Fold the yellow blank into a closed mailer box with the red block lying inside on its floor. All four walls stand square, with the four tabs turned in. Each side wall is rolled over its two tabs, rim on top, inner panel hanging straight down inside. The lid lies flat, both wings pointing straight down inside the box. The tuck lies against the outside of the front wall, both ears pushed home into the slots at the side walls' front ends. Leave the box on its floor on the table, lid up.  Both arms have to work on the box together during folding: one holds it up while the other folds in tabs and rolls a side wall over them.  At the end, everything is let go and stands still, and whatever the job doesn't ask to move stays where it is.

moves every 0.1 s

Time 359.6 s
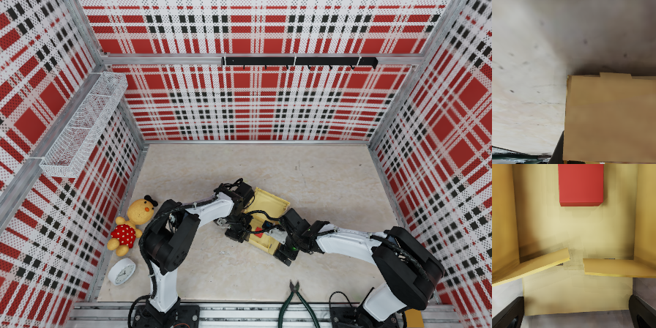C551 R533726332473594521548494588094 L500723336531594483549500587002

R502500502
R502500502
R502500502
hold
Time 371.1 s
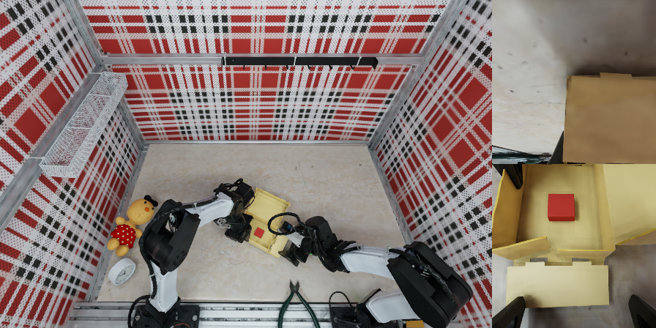C551 R537723334443573538550493587095 L500723335531594483550499587002

R502503499 L499500502501497502499
R502502499 L499500502501497502499
R502501500 L499501502
R502501500 L499500502
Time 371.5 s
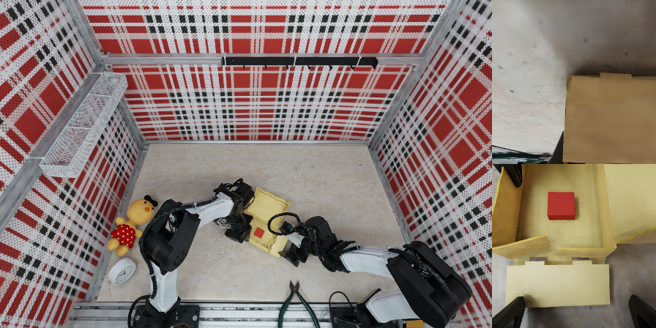C551 R537724334443573538550494587095 L500723335531594483550500587002

R501501500 L499500502
L499501502
L499501502
L499500502
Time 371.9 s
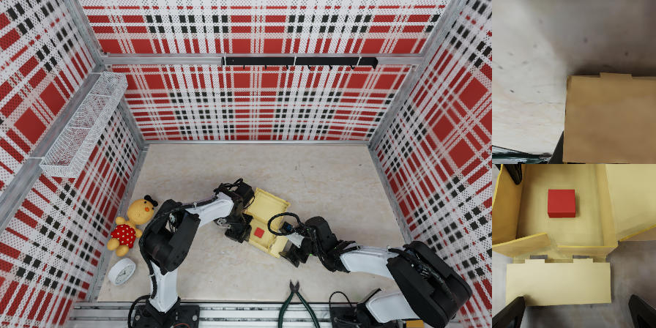C551 R537724334443574537550494587095 L500723335531594483550500587002

L499500502
L499501502
L499501502
R503495498 L499500502
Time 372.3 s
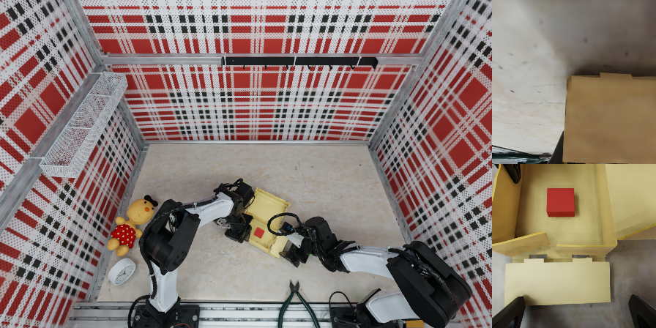C551 R537724334444574538550494586095 L500723335531594483550500587002

R505490494 L499501502
R499488491500499497500 L499500503
R493488490501499493500 L499501503
R488493489499499489500 L499500503
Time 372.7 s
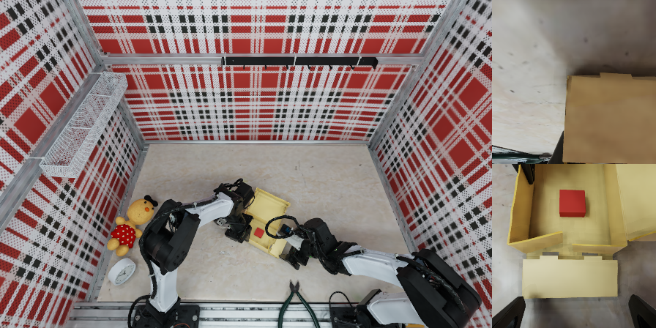C551 R536722330446576536547492588095 L500723335531594483550500587002

R487492493499501488500 L499500502
R493492499500503491500 L499500502
R497498503499504492500 L499501503
R499504506497504491500 L499500503
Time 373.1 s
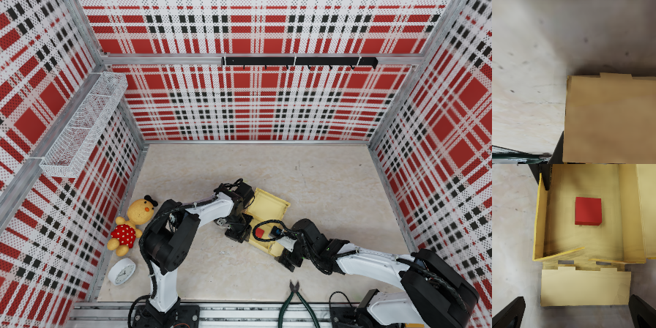C551 R532720329453581535546489588095 L500723335531594483550500587002

R498503507497503493500 L499501503
R495501506498502495500 L499500503
R496500506498502495500 L499500503
R494501505498502495500 L499500503
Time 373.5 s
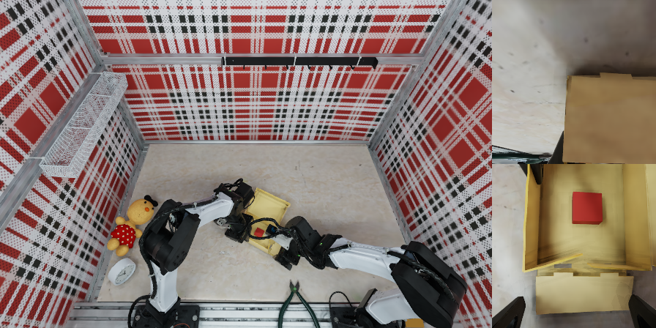C551 R531722330459585533546489588095 L500723335531594483550500587002

R495502505498502496500 L499501502
R498502504 L499500503
R500503504 L499500503
R500503504 L499501503
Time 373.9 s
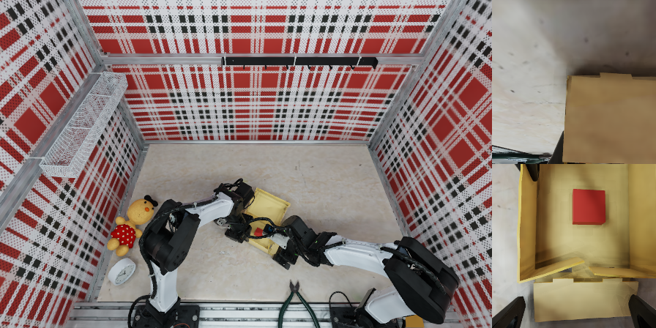C551 R530723330462587531547489588095 L500723335531594483550500587002

R499501505 L499500503
R498499505 L499500503
R498498505 L499500503
R498497505 L499500503
R498497505 L499500503
R497497505 L499500503
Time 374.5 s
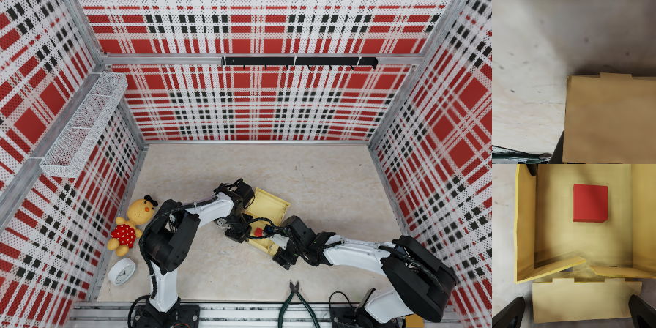C551 R530724330462587531547489588095 L500723335531594483550500587002

R497497505 L499500503
R498498504 L499500503
R498498503 L499501503
R498498502 L499501503
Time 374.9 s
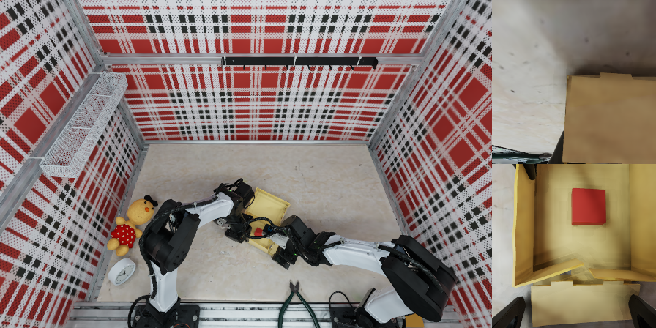C551 R530724331462587532547489588095 L500723335531594483550500587002

R499498502 L499500503
L499500503
L499500503
L499500503
L499500503
R501501500 L499500503
R501502501 L499500503
R501503501 L499501503
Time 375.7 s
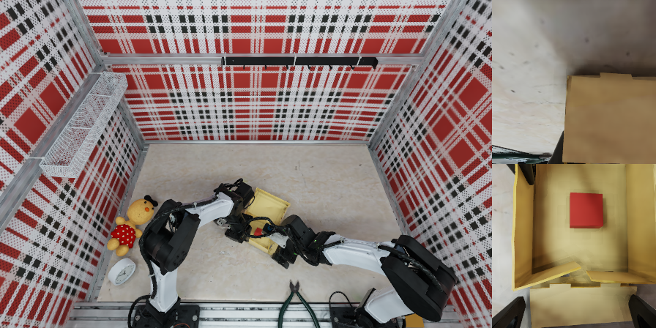C551 R530724332462587532547489587095 L500723335531594483550500587002

R500503502 L499501503
R500502502 L499500503
R501501503 L499500503
R501500504 L499500503
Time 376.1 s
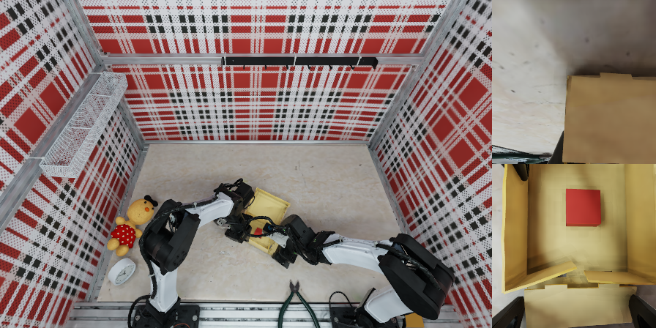C551 R530725332462587532548489587095 L500723335531594483550500587002

R501500505 L499501503
R501500505 L499500503
R501499504 L499500503
R501499505 L499500503
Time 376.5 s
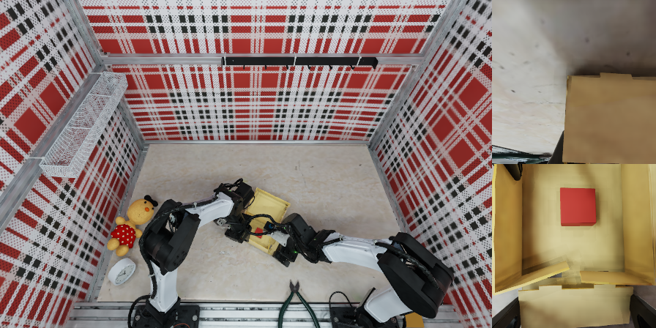C551 R531725333462587531548490587095 L500723335531594483550500587002

R502498506 L499501503
R502498506 L499500503
R502498506 L499500503
R502498505503499499500 L499500503
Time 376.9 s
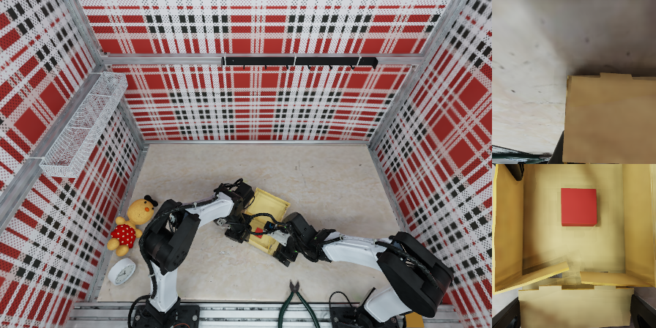C551 R531725333461587530548491587095 L500723335531594483550500587002

R502498505503499499500 L499500503
R502498505503499499500 L499500503
R502498505503499499500 L499500503
R502498505 L499500503
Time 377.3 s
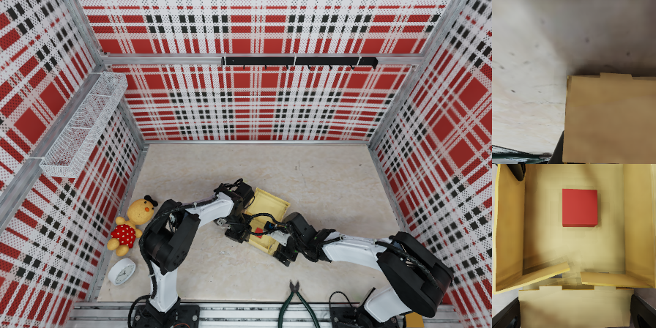C551 R530725333461587530547491588095 L500723335531594483550500587002

R502498505 L499500503
R502498505 L499500503
R502499504 L499501503
R502499504 L499500503
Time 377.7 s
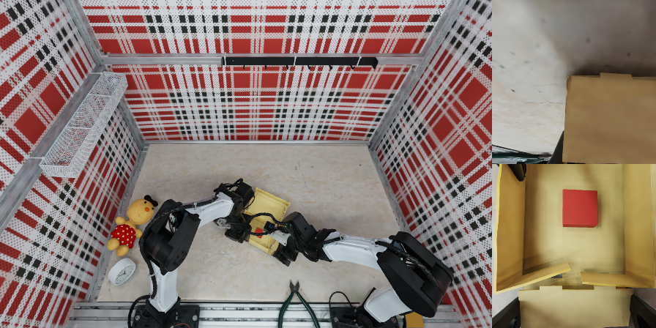C551 R531725333460587530546490588095 L500723335531594483549500587002

R502499504 L499501503
R502499503 L499500503
R501499503 L499500503
R501499503 L499501503
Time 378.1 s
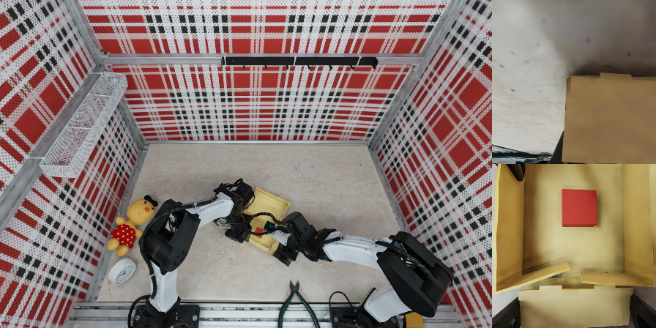C551 R531725334461587530546490588095 L500723335531594483548500588002

R501499502 L499501503
R501499502 L499500502
R501499502 L499501502
R501499502 L499500502
L499501502
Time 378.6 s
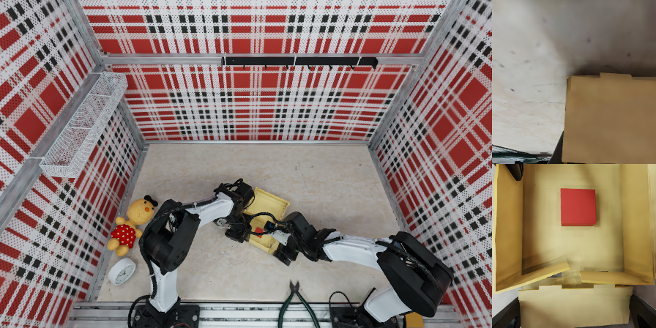C551 R531725334461587531546489588095 L500723336531594483548500588002

L499500502
L499500502
L499500502
R500498500501501502500 L499501502
R501497500502501504500 L499501502
R501496499503500506500 L498501502
R502494499504500507500 L498501502
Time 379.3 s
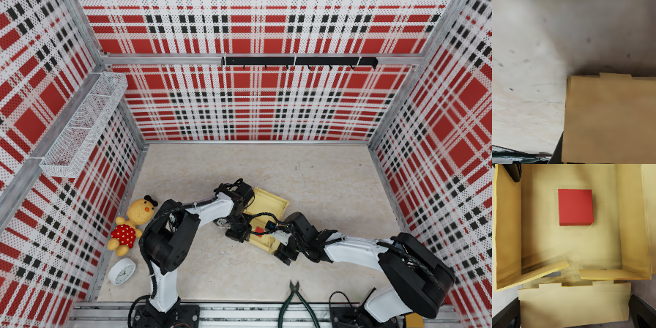C551 R531724334460585534547488587095 L501723336531594483546500589002

R501494498503500508500 L498501501
R501495496503499508500 L498501501
R501497495502499508500 L498501500501503501499
R501498493502498508500 L497501500501503501499
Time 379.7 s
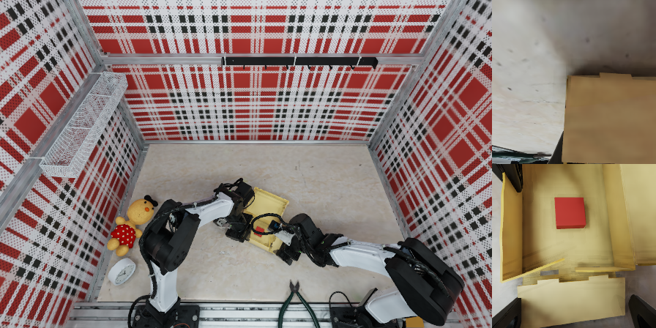C551 R532722335455581538549486586095 L501723336532593484546500589002

R501499493501498508500 L497501500501503501499
R502499493501498508500 L497501500501503501500
R502499492501498507500 L497501500501503501499
R502500492501498507500 L497501500501503501499
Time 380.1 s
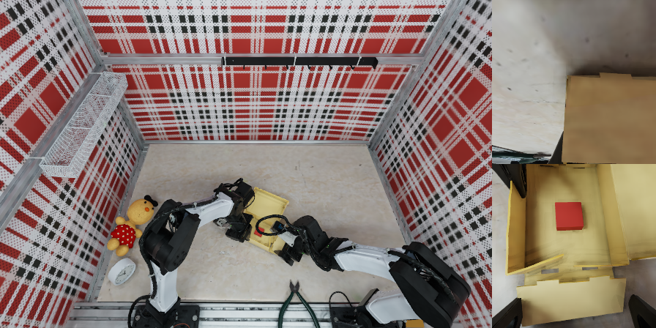C551 R533721335450576541550487586095 L501723336532593484546500589002

R503500492501498507500 L497500500501503501499
R503501492501498507500 L497501500501503501499
R503501491501498507500 L497500500501503501499
R503502491502498507500 L497501500501503501499
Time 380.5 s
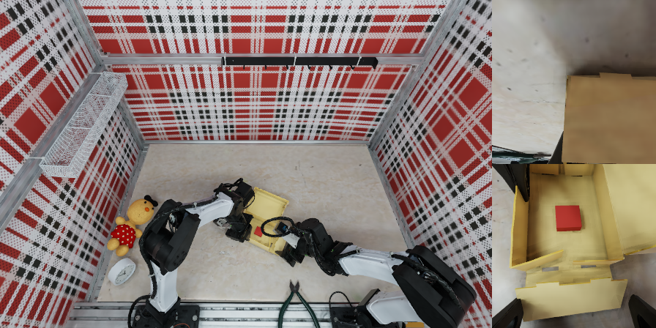C551 R534720334445572544551487585095 L501723336532593484546500589002

R503502491502498507500 L497501500501503501499
R504503491501498507500 L497500500501503501499
R503502491501498507500 L497501500501503501499
R503502491501498507500 L497501500501503501500
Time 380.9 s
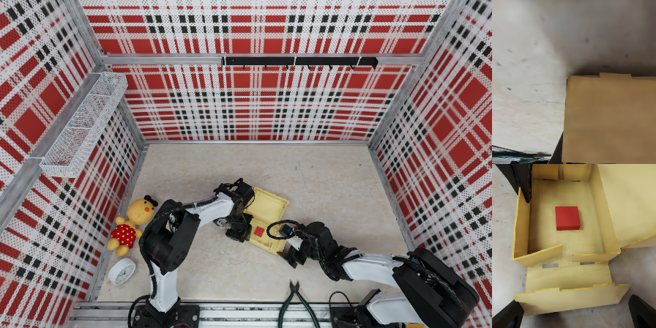C551 R535720334441567546552487585095 L501723336532593484546500589002

R502502492500498505500 L497501500501503501500
R500502493499497504500 L497501500501503501500
R499502493499497503500 L497500500501503501499
R499502493499498502500 L497501500501503501500
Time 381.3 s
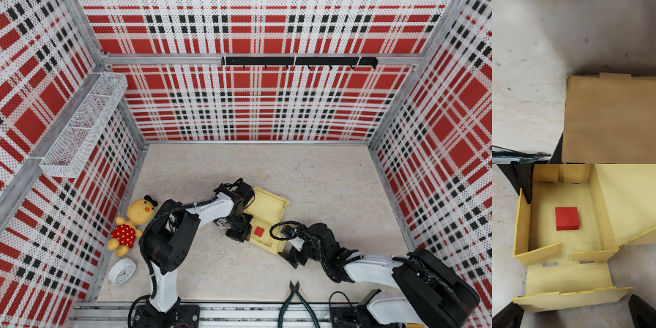C551 R536720333440565547552487585095 L501723336532593484546500589002

R499502493499498502500 L497501500501503501500
R499503493498498501500 L497501500501503501500
R499503494498498501500 L497500500501502501500
R499503494498498501500 L497501500
